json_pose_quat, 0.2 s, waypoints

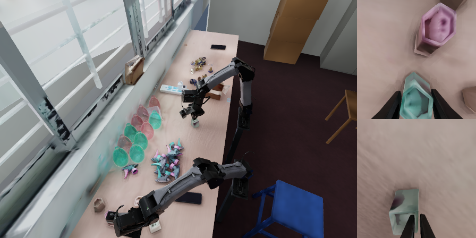R 329 -92 59, 11 4 -99, 68 -73 5, 9. L 460 609 58, 51 8 -86, 16 -99 0, 43. Camera 195 756 949, 19 -66 -73, -96 -27 0
{"right": {"position": [0.329, -0.092, 0.059], "rotation": [0.001, 0.928, 0.367, 0.060], "gripper": 0.009}, "left": {"position": [0.460, 0.609, 0.058], "rotation": [0.020, -0.960, -0.080, -0.267], "gripper": 0.043}}

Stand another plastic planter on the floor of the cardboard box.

{"right": {"rotation": [0.001, 0.928, 0.368, 0.060], "gripper": 0.000}, "left": {"rotation": [0.020, -0.960, -0.080, -0.268], "gripper": 0.022}}
